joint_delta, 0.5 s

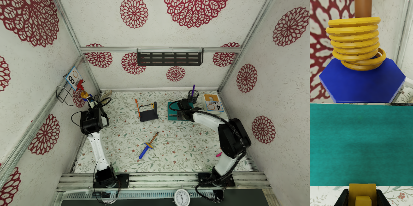R joints 25 103 68 -28 16 25, 405 -157 95, 55 -5 -83, -5 -100 2, 34. L joints 18 138 68 76 -27 3, 526 554 120, 70 71 8, 71 -71 1, 19. Camera -127 54 885, 64 -1 -77, -1 -100 0

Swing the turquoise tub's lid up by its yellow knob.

R469510666440505457496 L500501494496495501481
